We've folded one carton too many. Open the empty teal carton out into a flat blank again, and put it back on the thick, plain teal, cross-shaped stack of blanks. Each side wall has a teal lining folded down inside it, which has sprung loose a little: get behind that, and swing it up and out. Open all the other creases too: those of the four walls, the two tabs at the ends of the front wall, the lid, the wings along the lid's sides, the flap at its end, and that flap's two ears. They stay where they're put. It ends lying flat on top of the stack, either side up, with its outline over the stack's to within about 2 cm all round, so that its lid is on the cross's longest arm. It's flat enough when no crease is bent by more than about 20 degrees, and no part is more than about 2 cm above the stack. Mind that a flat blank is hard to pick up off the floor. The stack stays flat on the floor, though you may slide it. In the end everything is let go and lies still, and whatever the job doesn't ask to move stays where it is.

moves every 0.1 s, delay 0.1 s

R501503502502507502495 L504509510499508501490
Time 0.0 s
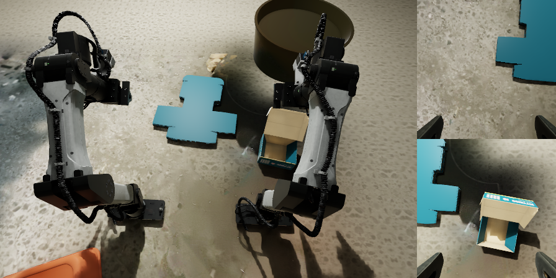C561 R560634358501588548600503494094 L425634364503588547600500494094

R502507505503515504495 L509519520498516503490
R503509507505521506492 L513527530498523503485
R503505508508525506494 L516530535499528503490
R505501509511527506492 L518528537501530503486
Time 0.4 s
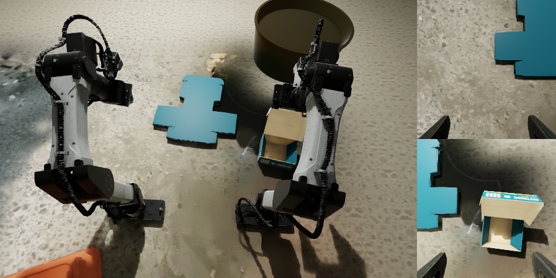C561 R560638358501588547598508483086 L427641368506591542598502481078

R506500510511529505495 L520525538502531502490
R508500511511529506492 L521525538502531502485
R508501512511530506494 L520526538502531501490
R509502511511530506492 L521526537502531501485
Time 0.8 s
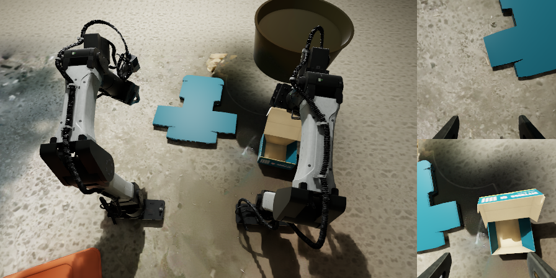C561 R560642361509586550589516457074 L431652380514593535588505452057

R508501511511530505495 L521524536502532501490
R509500510511530505492 L522522537503532501485
R509499510512530505494 L521518538504532500490
R510500509512530505492 L521516539504531500485
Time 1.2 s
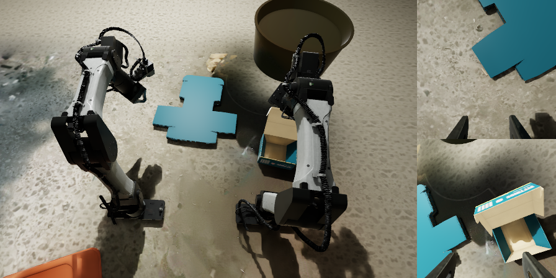C561 R561646363517584551574523437064 L436663389520595526570505429037

R510499509512531505495 L521517538503531500490
R510499508512531505492 L522519536502531500485
R510499508511531505494 L523521533501531500490
R510502508510531505492 L521519526499531500486
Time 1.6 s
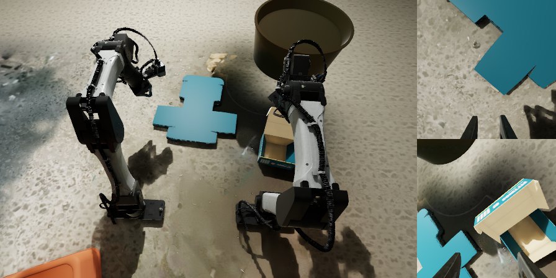C561 R562648365525582552554533422055 L440671402523595521547508412018

R510504508509531505495 L519516519498531500491
R510509509508530505492 L517515511496531500487
R511512508508530505495 L517516505494530500492
R512513508507528504493 L520524504492526499500
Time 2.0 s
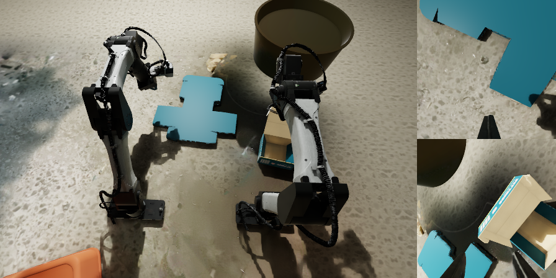C561 R563649367532580550533540414046 L444676411523596517524512404000

R512512508507525504500 L523532503492521499500
R511513509507523503500 L524538503491518499500
R509510506505517501500 L519529498492513498500
R509509505504516501500 L516526499493512499500
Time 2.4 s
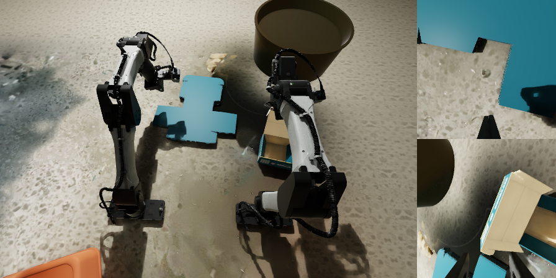C561 R565653369538580546511546412041 L449686416524597510504509400000

R509508505504514500500 L514522495494512499500
R508508504503514500500 L514522497494512499500
R508508503503513500500 L514523494493511500500
R507507502502511499500 L512521493493509500500
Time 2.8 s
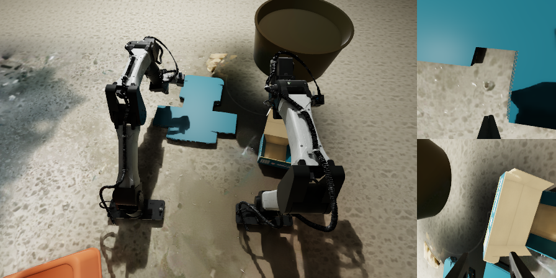C561 R566656371541580544498549413041 L453694420524597507492509401000

R507506501502509499500 L509517490493508500500
R506505501501507498500 L505511489493506500500
R506507501501509498493 L503507489494504500500
R507509502501510499493 L502505488494503500500
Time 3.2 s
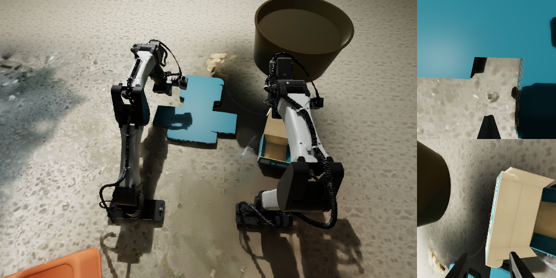C561 R566657371542580543493551414039 L455697420524597505487508401000

R508510502501512499500 L502505487493502500500
R508511502501513500500 L502505487493502499500
R508510501502513500500 L503505487493501499500
R507507500501510499500 L503505488494501499500
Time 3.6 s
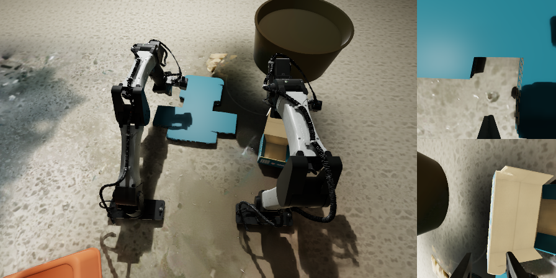C561 R567660373543580541484551416035 L455697420523597504486507401000

R507504499501507498500 L503503490495501499500
R506503498500505497500 L503502493496501499500
R506502498499504496500 L502502496
R506503498499503496500 L501500499
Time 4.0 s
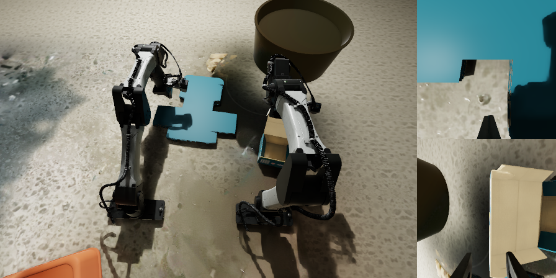C561 R568660373544580540479553417035 L455699417523597499485503401000

R506503498499503496500 L501498500
R504503498499502497500 L501497501
R503501499 L501498501
L501498501
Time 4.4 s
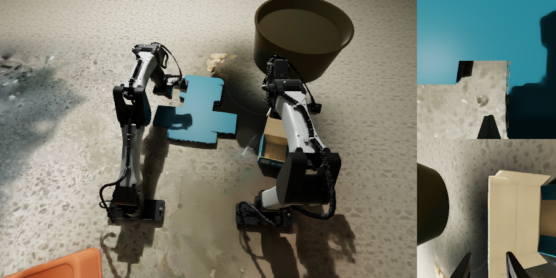C561 R569661372547579539479553418035 L455699417523597498484501401000

hold
hold
hold
hold
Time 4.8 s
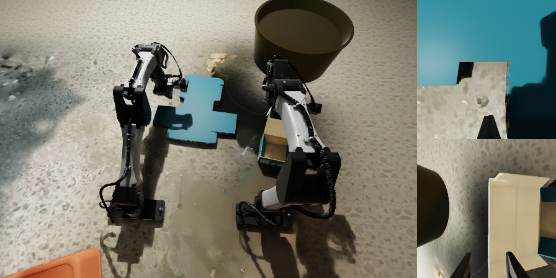C561 R569661372548579538479553418035 L455699417524597498484501401000

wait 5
R504507504
R508514507
R512521510
R514524511499499501500
R515522513499499501495
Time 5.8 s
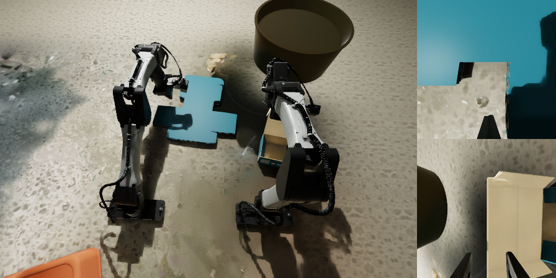C561 R572666374549579537478552417035 L455699417524597498484501401000

R513521515500498501495
R508514512501497501487
R503507507501497502489
R501501504501497502494
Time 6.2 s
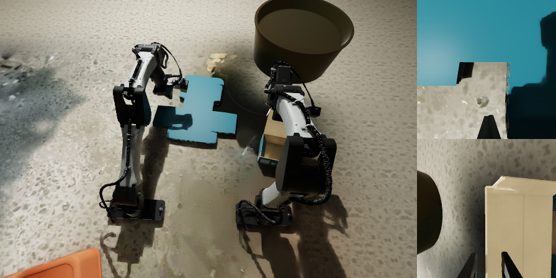C561 R575672377549579536478551417023 L455699417524597498484501401000

R500500503
hold
hold
R501500501500499501490
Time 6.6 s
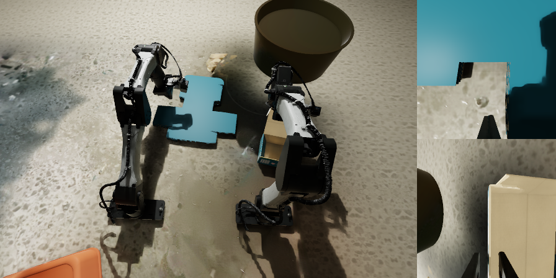C561 R575672378548579537479552417020 L455699417524597497484501401000

R500500500500499501490
R500499500500500501494
hold
hold
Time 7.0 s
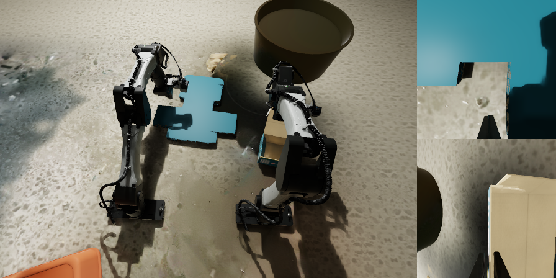C561 R575672378547580537479551417009 L455699417524597498484501401000

hold
R500499500500500500490
R500499500500500500490
hold
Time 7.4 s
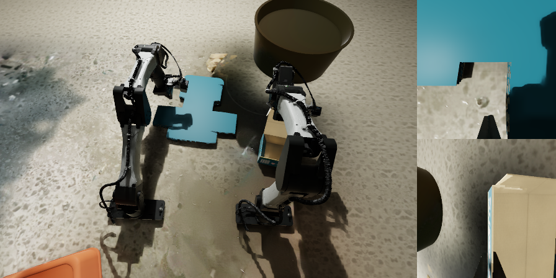C561 R575672378547580537479551417003 L455699417524597498484501401000

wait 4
R498489492
R496480483
R494469474
R493460467
R492456464
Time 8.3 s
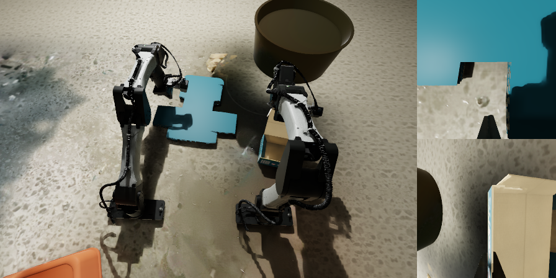C561 R575668374547580537479551417003 L455699417524597498484502401000

R490459463
R490469469
R488476474499495499497
R486480479499490499497
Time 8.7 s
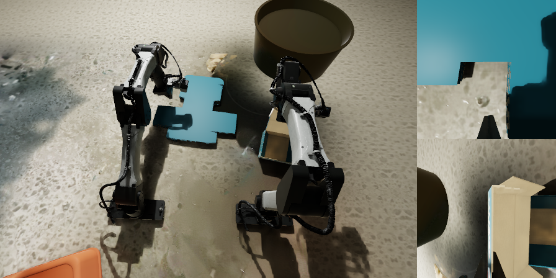C561 R572657366546580539480552417003 L455698417524597498484502401000

R484481485500483499497
R481483490500477499497
R479485494500473499497
R477488496499471499497
